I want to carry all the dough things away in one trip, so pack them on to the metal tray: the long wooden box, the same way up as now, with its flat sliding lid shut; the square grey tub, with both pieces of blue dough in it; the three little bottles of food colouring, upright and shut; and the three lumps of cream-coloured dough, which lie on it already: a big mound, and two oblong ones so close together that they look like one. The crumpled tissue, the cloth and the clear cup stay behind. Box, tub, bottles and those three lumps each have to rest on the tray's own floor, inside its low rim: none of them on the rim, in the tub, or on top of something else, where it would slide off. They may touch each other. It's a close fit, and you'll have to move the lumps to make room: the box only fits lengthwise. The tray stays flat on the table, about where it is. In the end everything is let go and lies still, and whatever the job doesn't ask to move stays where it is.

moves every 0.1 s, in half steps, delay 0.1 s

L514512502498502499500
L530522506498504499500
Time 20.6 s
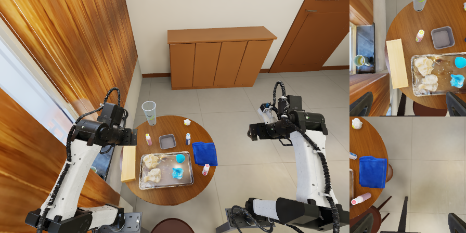C549 R591643346497589546600501506094 L441643343498588547600502500094

L549540509494508498500
L565550513494508498500
L562548516496506499500
L563548520496506499492
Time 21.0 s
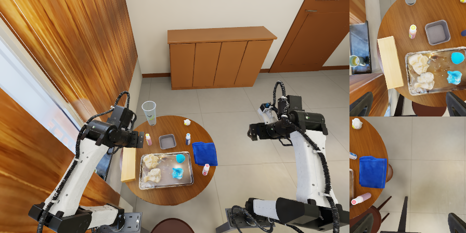C549 R591643346497589546600501506094 L450650343502591542600501493094

L562546522498504501492
L567550521498504501495
L547536516
L543536517499500502494
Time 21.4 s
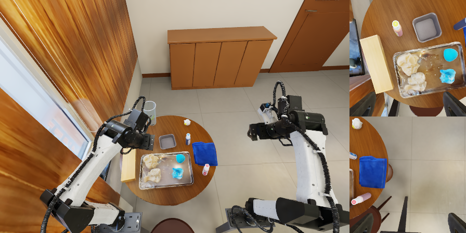C549 R591643346497589546600501506094 L461658344505592538599500487086

L547538518499502502495
L561552520497506503500
L545544516
L547542516499504504495
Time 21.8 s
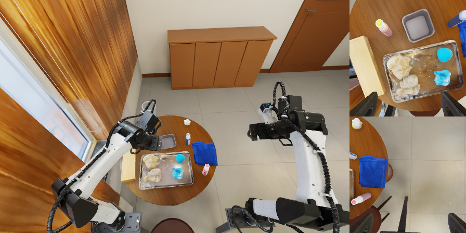C549 R591643346497589546600501506094 L469665346506593535599499483081

L552540515499504502495
L566550515497506503500
L546544512
L546544512497504503500
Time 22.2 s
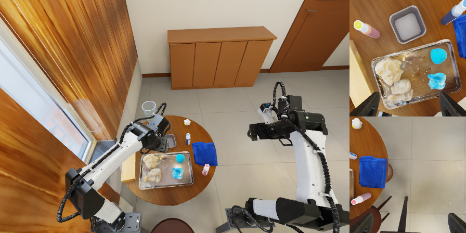C549 R591643346497589546600501506094 L478672348507594532598500479077

L552542514499504502500
L567552513497508503500
L551542511497506503500
L550540513498504501500
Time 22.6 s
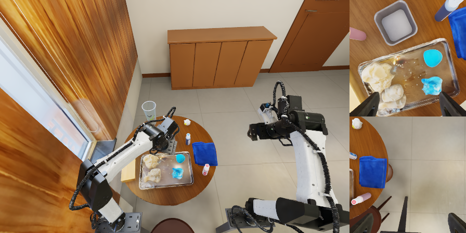C549 R591643346497589546600501506094 L486680349507596529597501475077

L556534517499504498500
L572544517499508498500
L561532514499506498500
L557532513499506498500
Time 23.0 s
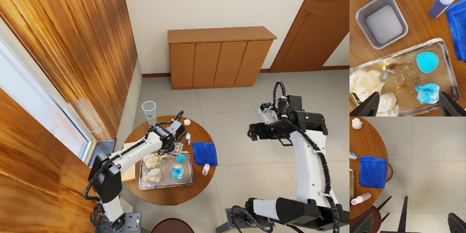C549 R591643346497589546600501506094 L493688350506596526596502472077

L550528513499506496500
L552532514501506496500
L549536509499506498500
L542526507
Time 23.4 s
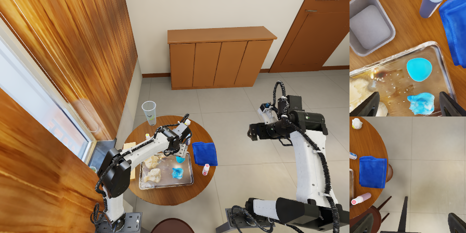C549 R591643346497589546600501506094 L498694351507597525595501469077

L531520506
L525516507
L519516505
L516522500
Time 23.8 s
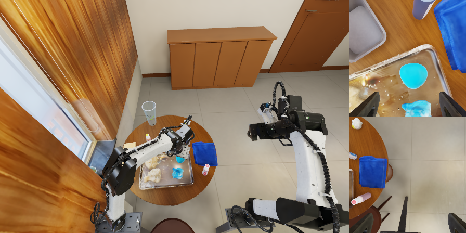C549 R591643346497589546600501506094 L501697353509596526595500468077

L513526497
L510530494
L508534492495502503500
L504534491495502505500
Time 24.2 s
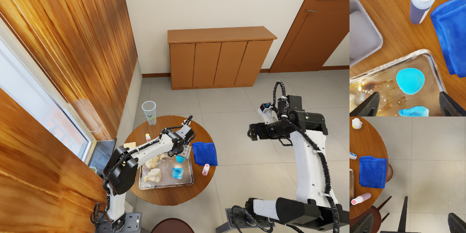C549 R591643346497589546600501506094 L503698354510596527595499468077

L505528489495502503500
L503522488495502503500
L503518488
L503516488
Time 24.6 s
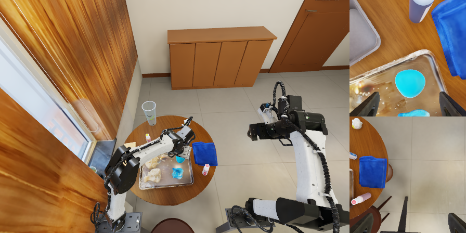C549 R591643346497589546600501506094 L503700354510596526595499468077

L503516488495502503500
L501514490
L500512494
L497506495
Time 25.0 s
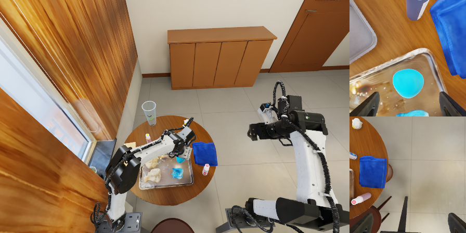C549 R591643346497589546600501506094 L504702353510596525595499467077

hold
hold
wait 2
L499514498
L499528498499500504500
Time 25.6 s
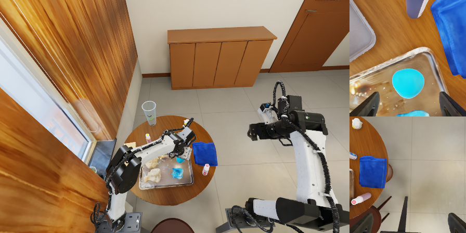C549 R591643346497589546600501506094 L503702352509597524595499467077

L500542500
L505546505
L504548507
L506546510505498497500
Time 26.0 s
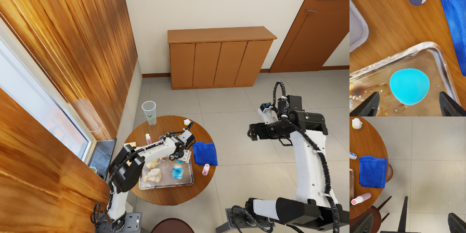C549 R591643346497589546600501506094 L502710351506597522594501467077

L509528513505498495500
L511510515507498496500
L511498515507500496500
L507496512505500495500
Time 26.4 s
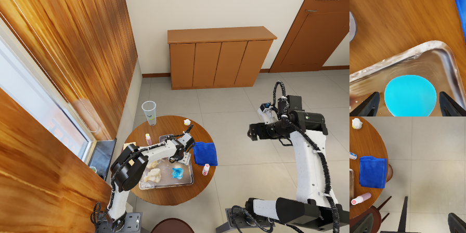C549 R591643346497589546600501506094 L503714351507597522594501467077

L504496509505500497495
L502496507504500499495
L502496507502500499495
L500496506502500499495
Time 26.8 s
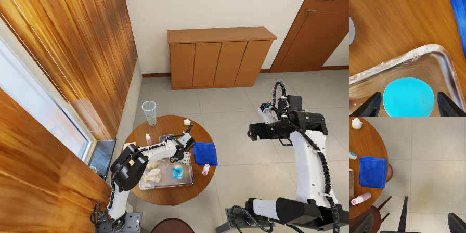C549 R591643346497589546600501506094 L503714352508597523594500467071

L501496504502500501495
L501496504502500501495
L499496504502500501495
L499496504502500501495
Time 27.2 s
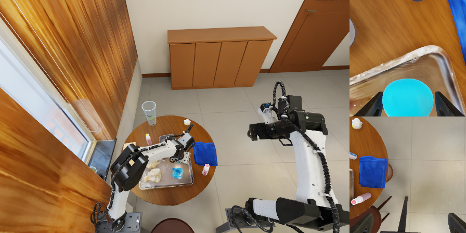C549 R591643346497589546600501506094 L503714352508597524594500467064

L499498502502500501495
L499498502502500501495
L499498502502498501495
L499498502502500501495
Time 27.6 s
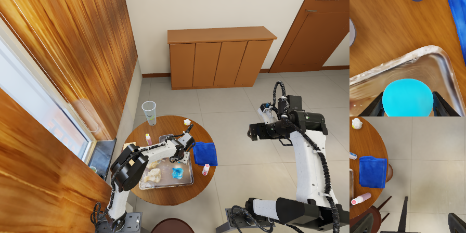C549 R591643346497589546600501506094 L503714352508597524594500467057

L499498502502500501495
L499498502500500500495
L499498502500500500495
L499498502500500500495
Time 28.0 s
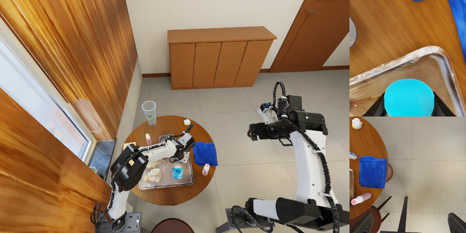C549 R591643346497589546600501506094 L503714352508597524595500467051

L499498502500500500495
L500498500500500500495
L499498502500500500495
L499498502500500500495
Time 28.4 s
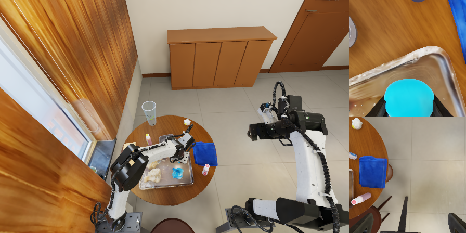C549 R591643346497589546600501506094 L503714352508597524595500467046

L500498500500500500495
L500498500500500500495
L500498500500500500508
L500482500
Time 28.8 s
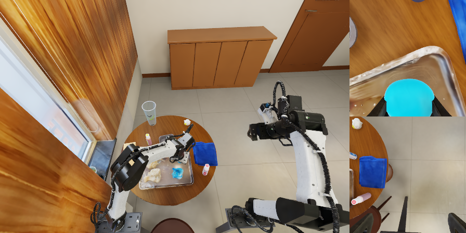C549 R591643346497589546600501506094 L503714352508597524595500467045

L500466500
L497442503
L494422509
L473424526500506500500
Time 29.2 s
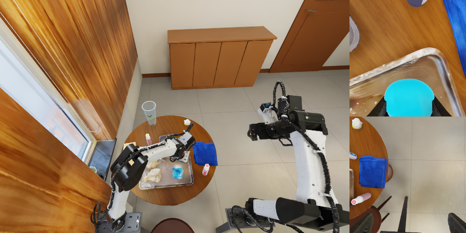C549 R591643346497589546600501506094 L504710353508597524595500467045

L452430541500512500500
L452446533500512500500
L449462538501516498500
L453472539499522498500
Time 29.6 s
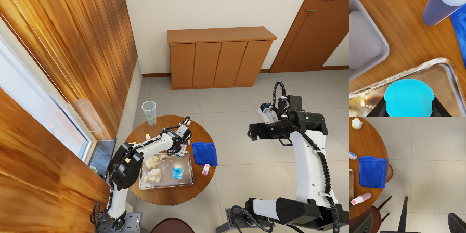C549 R591643346497589546600501506094 L496706360506597525594503466045

L454476544499526496500
L451482553500526494500
L450488559500526494500
L456496557500526494500
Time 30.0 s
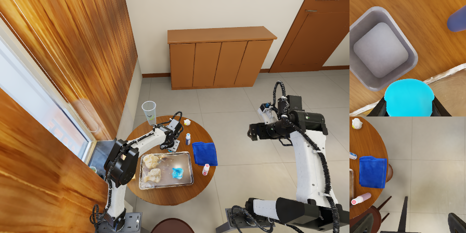C549 R591643346497589546600501506094 L487705369507597524591504459045

L478500536497524495500
L487516526495522495500
L493524521495520495500
L490524522495518495500
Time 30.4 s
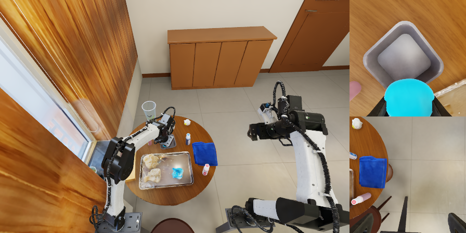C549 R591643346497589546600501506094 L481706374509597524588504452045

L491520527498516493500
L498518524500512492500
L508516519502510492500
L515518512500508492500
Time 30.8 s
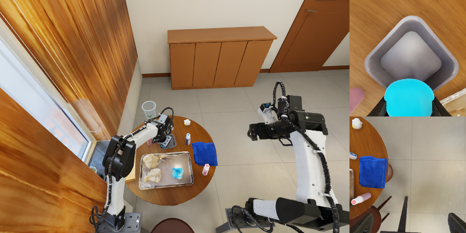C549 R591643346497589546600501506094 L478708376509597522586504449045

L516522508500506492500
L513526505498506491500
L512528503498506491500
L510528501498506493500
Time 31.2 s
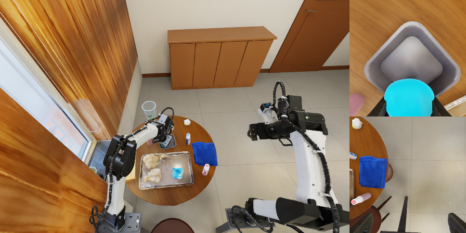C549 R591643346497589546600501506094 L479709378510597524585504448045

L507526496496504493500
L505524495495504495500
L506522493495504495500
L506522493495504495500
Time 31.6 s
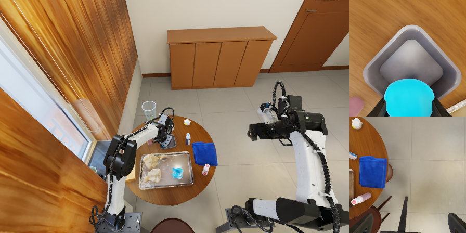C549 R591643346497589546600501506094 L479710378510596525585504448045

L506522493493504494500
L504520493495504497500
L503512497
hold
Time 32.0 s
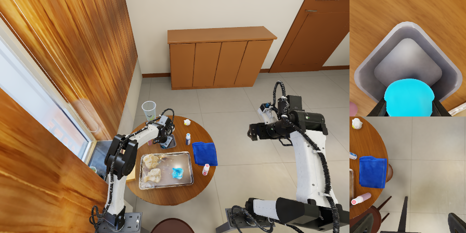C549 R591643346497589546600501506094 L480713377512597522585502447045

hold
hold
hold
hold
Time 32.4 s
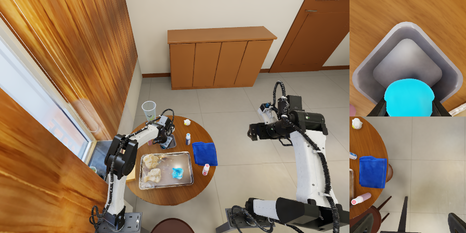C549 R591643346497589546600501506094 L480713377513597522584501446045

hold
L500498500500500500517
L500498500500500500517
L500500500500500500510
hold
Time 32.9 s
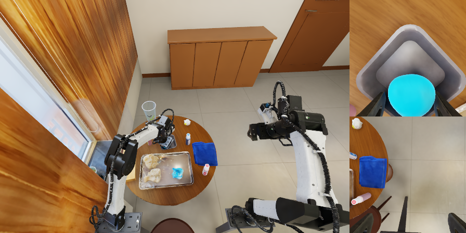C549 R591643346497589546600501506094 L480713378513597522584501446062

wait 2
L500488500
L499478498
L499464498
L499452498
L500428500
L500408500
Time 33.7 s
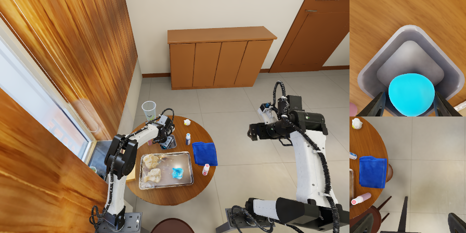C549 R591643346497589546600501506094 L480711378513597522584501446062

L505412481501510498500
L511424459500522500500
L518438432500536500505
L525450420500546500505
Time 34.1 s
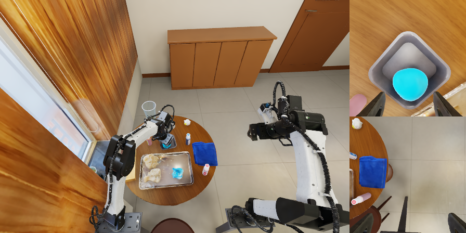C549 R591643346497589546600501506094 L481704377514597522581501441064

L533462403500554500507
L542470403500560500500
L541474405500560500506
L540474411502560499500
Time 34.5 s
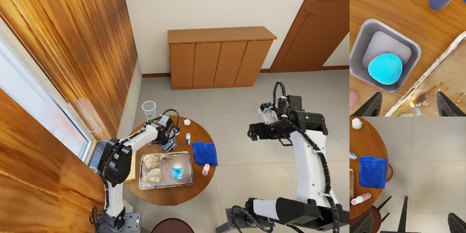C549 R591643346497589546600501506094 L485703364518597515563501422072

L538474411503560497506
L536474410503560497505
L539474413503560495506
L539474413503560495500
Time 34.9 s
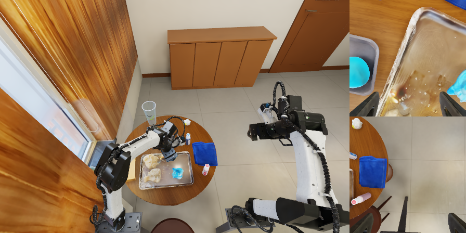C549 R591643346497589546600501506094 L490703351521597508538500408079

L539478413503558495500
L536480416503556495500
L527478437503542495500
L522478446503536495500
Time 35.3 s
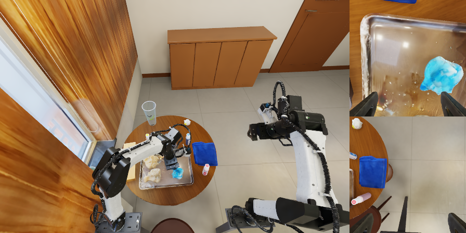C549 R591643346497589546600501506094 L495704340522598502512499401081

L519480451503532495500
L519482451502532494500
L520482454502528494500
L515478465502522494500
